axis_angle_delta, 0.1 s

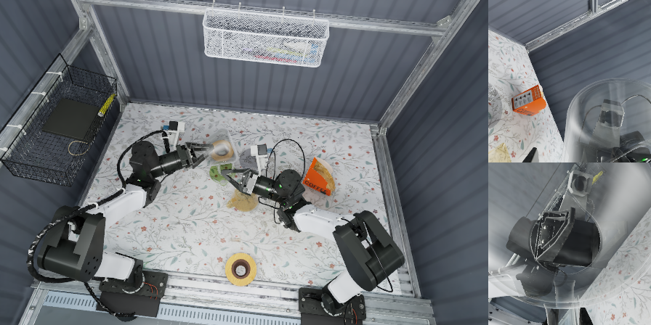R 280 47 257, 23 97 11, 55 -4 -83, 14. L 347 110 267, 47 -88 2, -38 -18 91, 50. Camera -124 -23 956, 54 3 -84, 10 -100 3

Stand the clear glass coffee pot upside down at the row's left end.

right position: 0.0 0.0 0.0; gripper: 0.0
left position: -1.5 3.2 -0.5; rotation: 0.98 -0.07 0.17 2.9; gripper: 5.2
